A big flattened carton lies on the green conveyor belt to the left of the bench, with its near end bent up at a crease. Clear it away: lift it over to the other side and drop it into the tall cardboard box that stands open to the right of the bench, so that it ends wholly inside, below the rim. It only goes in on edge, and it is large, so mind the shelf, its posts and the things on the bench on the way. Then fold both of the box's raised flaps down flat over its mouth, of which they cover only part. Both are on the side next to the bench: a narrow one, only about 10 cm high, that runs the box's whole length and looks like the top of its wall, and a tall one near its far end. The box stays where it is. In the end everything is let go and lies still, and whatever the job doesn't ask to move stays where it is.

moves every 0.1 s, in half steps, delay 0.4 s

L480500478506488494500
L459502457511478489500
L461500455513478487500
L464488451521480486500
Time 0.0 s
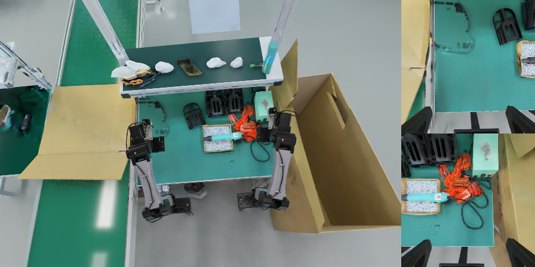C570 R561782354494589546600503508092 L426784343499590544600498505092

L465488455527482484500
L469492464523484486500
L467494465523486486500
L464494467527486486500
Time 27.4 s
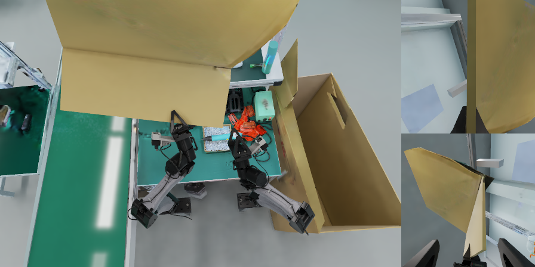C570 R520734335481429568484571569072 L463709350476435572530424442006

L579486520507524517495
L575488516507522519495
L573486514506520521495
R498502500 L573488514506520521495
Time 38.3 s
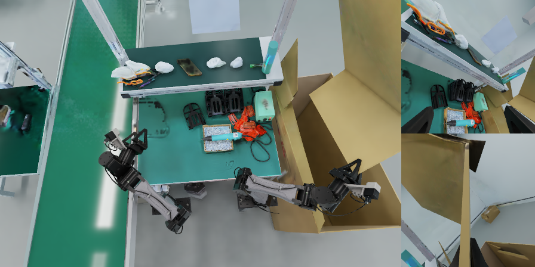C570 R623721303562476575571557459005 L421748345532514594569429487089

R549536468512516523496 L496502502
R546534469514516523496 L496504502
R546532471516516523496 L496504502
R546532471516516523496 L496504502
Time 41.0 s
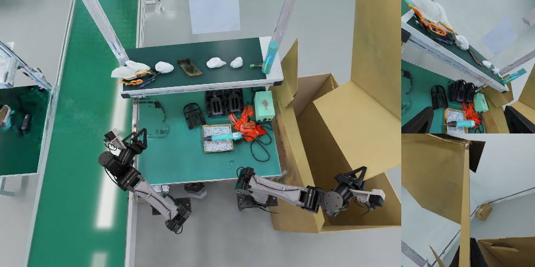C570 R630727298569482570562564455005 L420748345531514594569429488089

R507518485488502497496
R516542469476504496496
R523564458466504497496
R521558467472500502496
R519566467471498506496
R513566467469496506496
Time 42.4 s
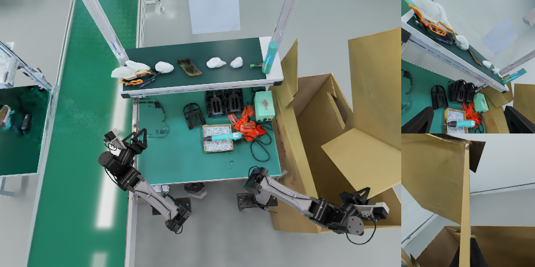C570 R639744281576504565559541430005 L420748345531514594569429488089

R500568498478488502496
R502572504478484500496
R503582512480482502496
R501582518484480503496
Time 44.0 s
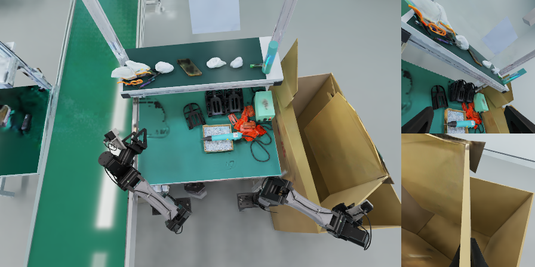C570 R649796273567549555564499423005 L420748345531514594569429488089

R489496537516484497540
R487500537518484501517
R487502533516486501510
R488506525514490503500
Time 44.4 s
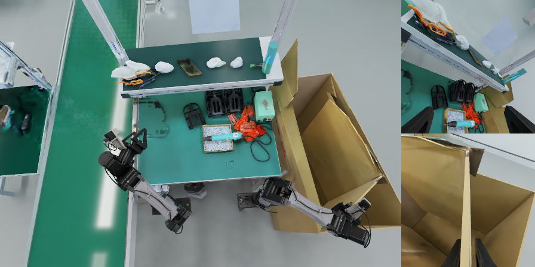C570 R650799273567552554565494425030 L420748345531514594569429488089

R489510517510494505500
R491510509506496504500
R494506504
R475492518500498504500
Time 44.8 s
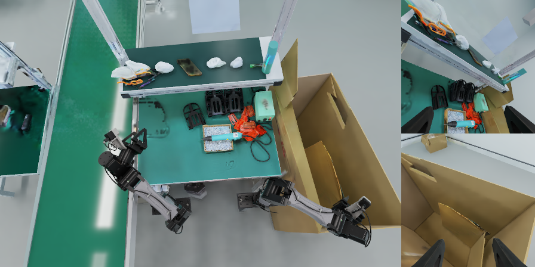C570 R650798276565547560569497428059 L420748345531514594569429488089

R455478533496498506500
R438466545494498506500
R427458557490500501500
R425464558488502501500
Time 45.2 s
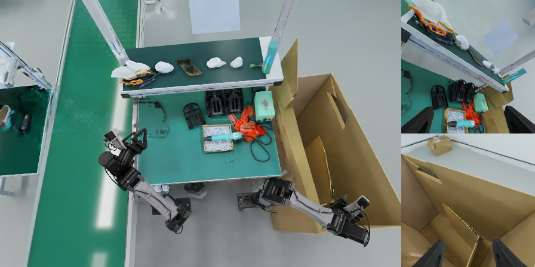C570 R649799278563546562570500429059 L420748345531514594569429488089

R430482555488504505500
R436494551489508507489
R440500550489510509489
R442502548489510507494
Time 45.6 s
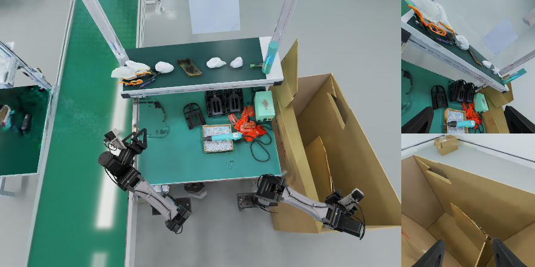C570 R641795286559547566574501433059 L420748345531514594569429488089

R446496548488512505492
R448498546488514505492
R452498546490516505495
R459498543490518503492
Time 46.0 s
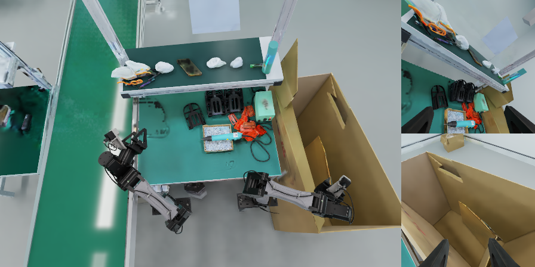C570 R628793300554550567577501437049 L420748345531514594569429488089

R467496542490520501492
R473492540490522497500
R481486541490524495492
R487484541491526491492
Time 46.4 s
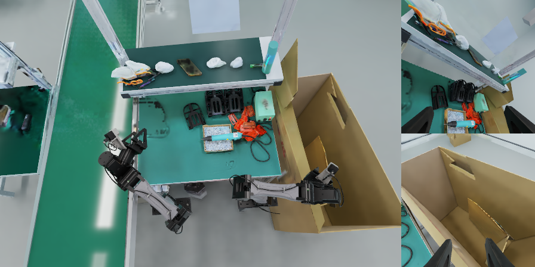C570 R619794311549554568580503440040 L420748345531514594569429488089

R493480542493528489500
R499478542495530488492
R505472542497532486492
R511468545501532486495
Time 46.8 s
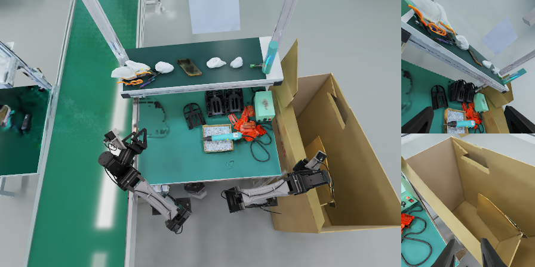C570 R608796324542560568583505444029 L420748345531514594569429488089

R518466552503532486492
R524462558505532484493
R527454566507532483500
R529452568513530481500
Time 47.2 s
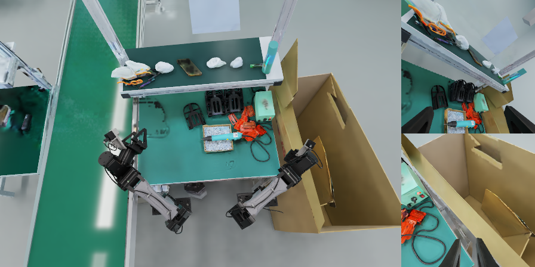C570 R599798335538566565585504447020 L420748345531514594569429488089

R531458571518530479500
R531462571520528479500
R530474575519526481494
R532482575519526483494
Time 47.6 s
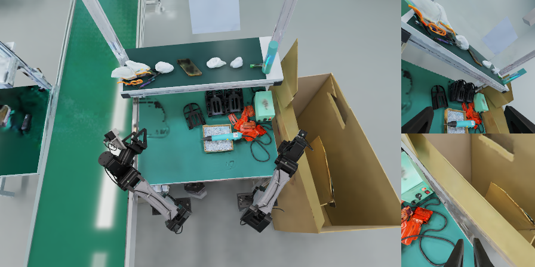C570 R593804346535573559585502447013 L420748345531514594569429488089

R535482571519524483500
R536472555521524484500
R537470547521522484495
R537468543521520482495
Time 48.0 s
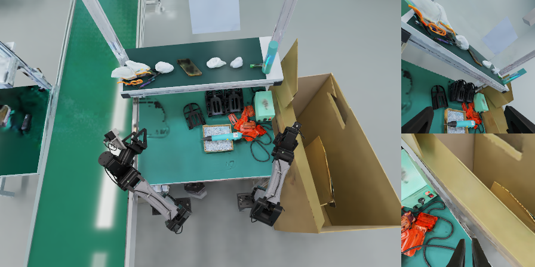C570 R590809357535575556584501446007 L420748345531514594569429488089

R535474543519520483500
R535478539517518483500
R536476533517518485500
R536472529517518485500
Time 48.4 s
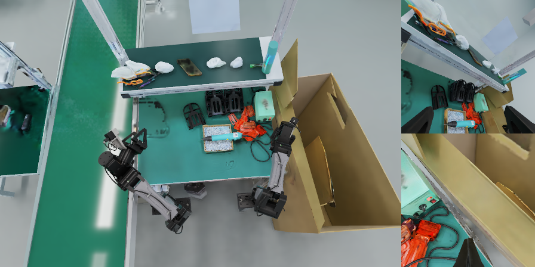C570 R589814364536575555583501445000 L420748345531514594569429488089

R534472527517518485500
R532472527515518485500
R532474525515518485500
R532472523515518485500
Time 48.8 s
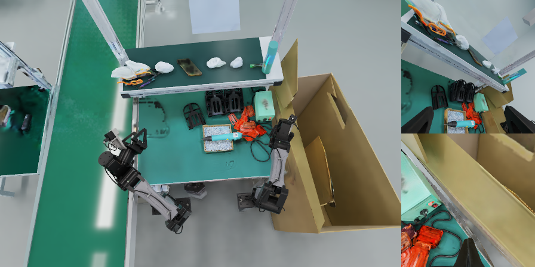C570 R589816368536575556583501445000 L420748345531514594569429488089

R535466519517518485500
R535464517517518485500
R535462513515518485500
R535464511515518485500
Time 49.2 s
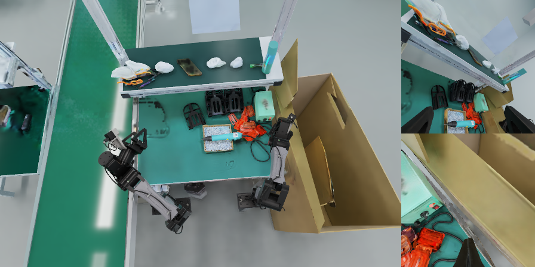C570 R589818371536575556583501445000 L420748345531514594569429488089

R533464511513518485500
R533464511513518485500
R531468508513516485500
R525472508511512489500
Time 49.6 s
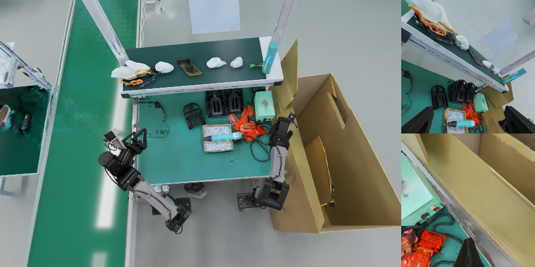C570 R589818371536575556583502445000 L420748345531514594569429488089

R520478506507508490500
R512486501504506494500
R506490500
R502494500
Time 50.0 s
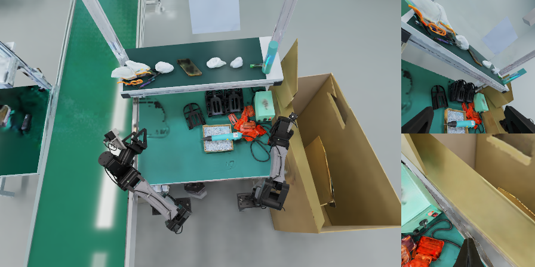C570 R591816373542570557580501440000 L420748345531514594569429488089

R500496500
R498496500
R498496500
R498496500
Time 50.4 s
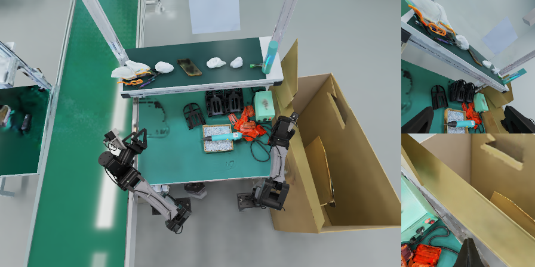C570 R593815373545568557579499438000 L420748345531514594569429488089

R498496500
hold
R498496500
R498496500
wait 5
R528504504
R556510508
R565514511
R575530518496496502500
R570546523492492505500
R564550525491492507500
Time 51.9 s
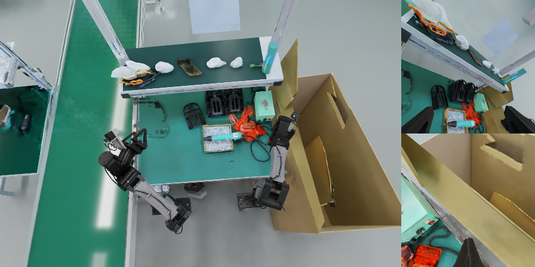C570 R594814373546568557578500438000 L420748345531514594569429488089

R559562521489492507500
R553570518491492507500
R541570515491492507500
R531564512494492506500
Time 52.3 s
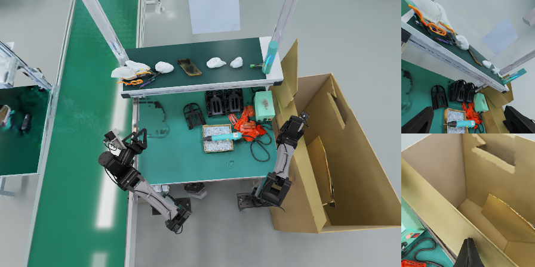C570 R606816373546569555577500436000 L420748345531514594569429488089

R517552511498494504500
R511544511500494502500
R508546507
R504554500496496504500
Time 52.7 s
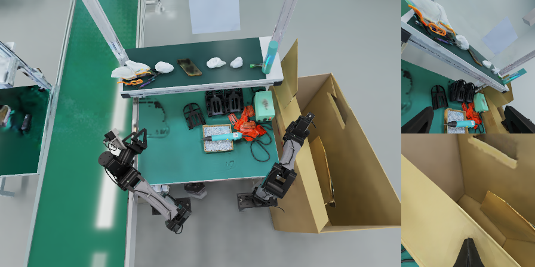C570 R614825374543574552577499436000 L420748345531514594569429488089

R470524498498492502500
R438492497502490500500
R412460501506486494500
R395430510513484491500
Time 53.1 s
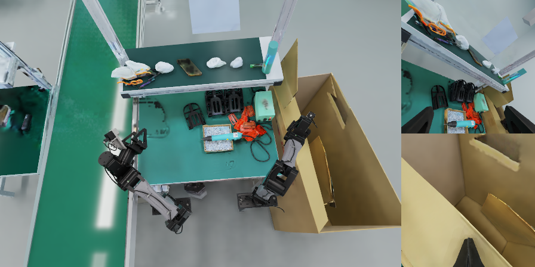C570 R615826377543572554578500437000 L420748345531514594569429488089

R399426512513486489500
R409442511509490491500
R416458524507492492500
R423454538509492491500
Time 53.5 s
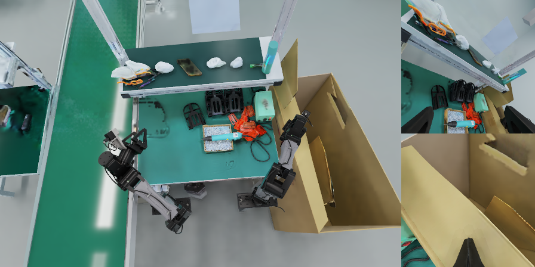C570 R607820379541568561583501443000 L420748345531514594569429488089

R451454558513494489500
R479462571515496489500
R500482576513498491500
R518506586509498493500
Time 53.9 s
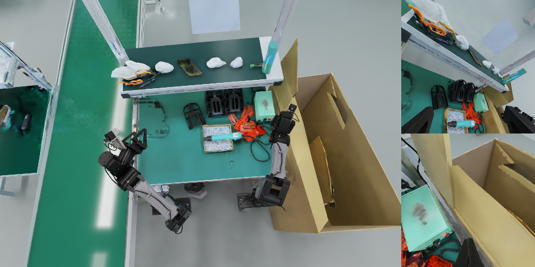C570 R587807386536559572589501455000 L420748345531514594569429488089

R527512592507496492500
R533508595509494493500
R555510570502498496500
R577518540496500500500
